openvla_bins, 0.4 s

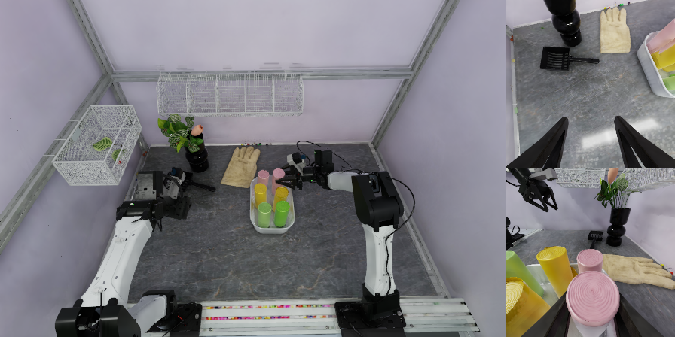R 100 29 953, -99 6 15, 5 -77 63, 43. L -242 113 800, 13 5 99, 97 19 -13, 63. Camera 872, 0 -64 -77

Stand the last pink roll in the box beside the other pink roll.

128 128 128 128 129 128 0 128 128 128 128 128 128 182
